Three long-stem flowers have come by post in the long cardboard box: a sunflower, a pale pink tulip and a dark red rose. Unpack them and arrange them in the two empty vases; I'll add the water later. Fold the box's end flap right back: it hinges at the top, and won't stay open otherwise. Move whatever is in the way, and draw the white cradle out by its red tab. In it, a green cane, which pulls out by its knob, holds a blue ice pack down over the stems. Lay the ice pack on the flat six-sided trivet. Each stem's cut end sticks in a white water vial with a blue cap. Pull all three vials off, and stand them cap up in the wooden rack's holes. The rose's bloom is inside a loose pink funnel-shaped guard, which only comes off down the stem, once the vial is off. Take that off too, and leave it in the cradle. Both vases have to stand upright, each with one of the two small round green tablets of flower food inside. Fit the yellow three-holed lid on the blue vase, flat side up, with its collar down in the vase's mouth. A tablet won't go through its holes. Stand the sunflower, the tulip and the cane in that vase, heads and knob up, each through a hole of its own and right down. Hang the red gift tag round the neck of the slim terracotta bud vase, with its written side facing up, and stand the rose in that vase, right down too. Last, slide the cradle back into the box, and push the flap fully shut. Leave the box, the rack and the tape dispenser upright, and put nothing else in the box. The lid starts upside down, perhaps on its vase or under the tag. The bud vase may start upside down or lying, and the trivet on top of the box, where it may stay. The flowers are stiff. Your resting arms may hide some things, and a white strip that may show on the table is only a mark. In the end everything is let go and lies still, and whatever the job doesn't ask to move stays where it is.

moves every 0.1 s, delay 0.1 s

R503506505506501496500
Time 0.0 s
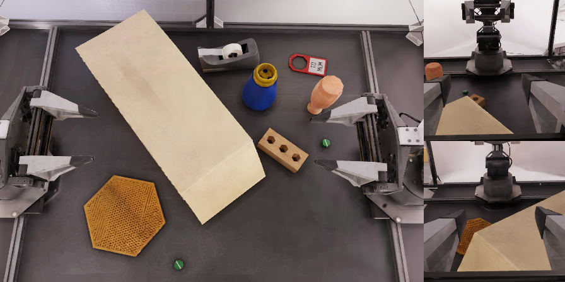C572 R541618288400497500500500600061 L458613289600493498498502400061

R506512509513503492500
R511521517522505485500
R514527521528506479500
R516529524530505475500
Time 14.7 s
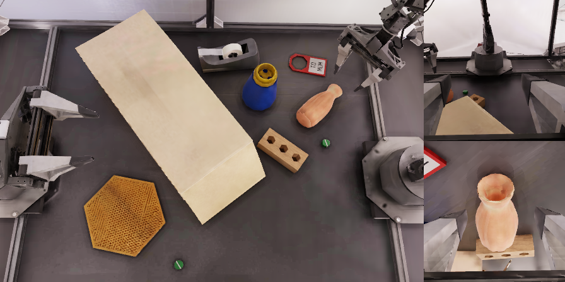C572 R585679344465587466568499426060 L458614289600493498498502400061

R497498502
R498498502
R498498503
R498498502
R498499502
R498498502
R498498502
R498498502
R498498502
R498498502
R498498502
R499499501
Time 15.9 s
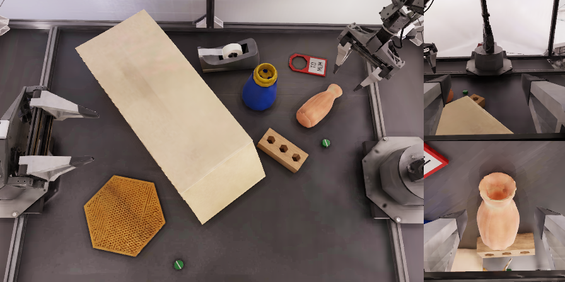C572 R585679344464587466568500427060 L458614289600493498498502400061

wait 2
R495508497
R491516493
R489523489
R489524485
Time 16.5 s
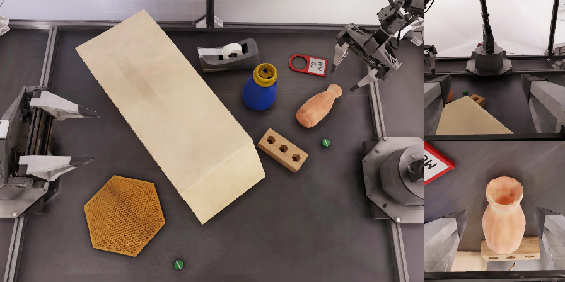C572 R582682344463587468567502426060 L458614289600493498498502400061

R491523485
R493521486
R495517487
R496513488
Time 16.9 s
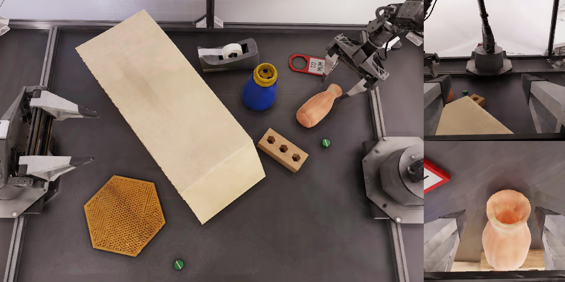C572 R579688342463587469567502426060 L458614289600493498498502400061

R497512487497499499500
R497511488497499499500
R498508489
R499505489
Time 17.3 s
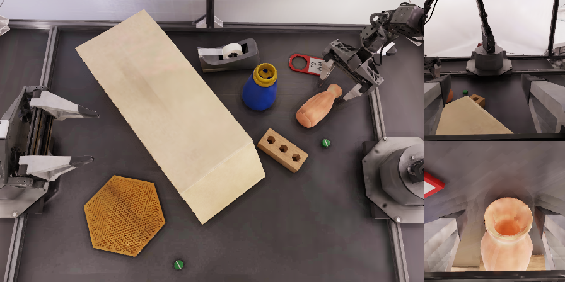C572 R578691341463587468568501426060 L458614289600493498498502400061

R500504490
R500504490
R501503494
R502502497499499500500
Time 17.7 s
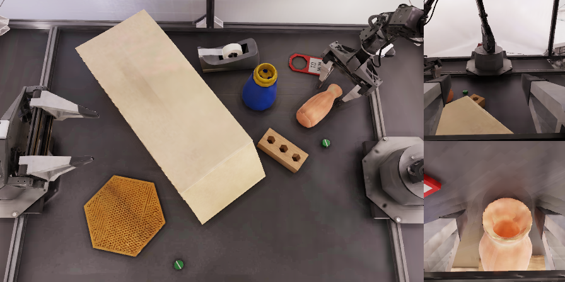C572 R578691340463587467568501426060 L458614289600493498498502400061

R502502496
R501502496
R501502496
R501502496
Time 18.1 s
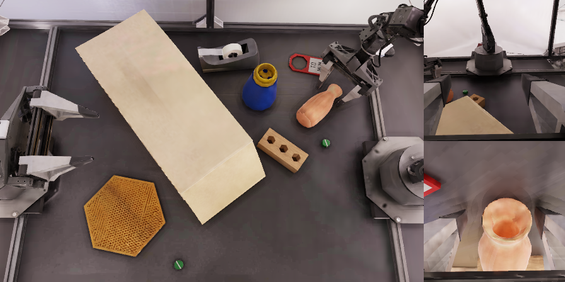C572 R578691340463587467568501427060 L458614289600493498498502400061

R501502496
R501501497
R501501497
R501501497
R501501497
R501501497
R501501498
R501501498
R501501498
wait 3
R500500499500500499460
R500500500500500499460
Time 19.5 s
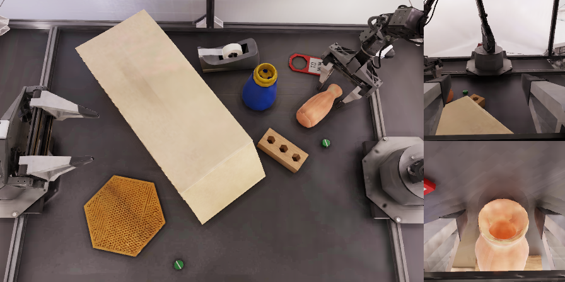C572 R578692339464587466569500427046 L458614289600493498498502400061

R500500500500501500460
R499500500500501500461
R499500500500501500461
R500500500500501500461
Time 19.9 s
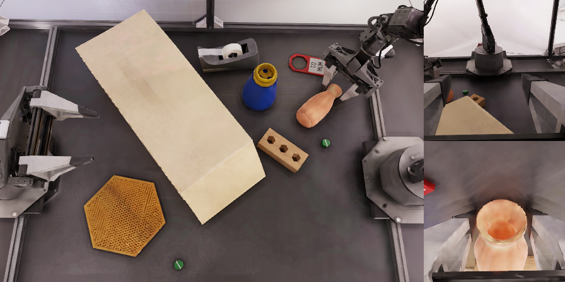C572 R578692339464587466568500427041 L458614289600493498498502400061

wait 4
R499487500
R500474500501499500490
R498466500507491506490
R496465501514484512490
R494473501518480515490
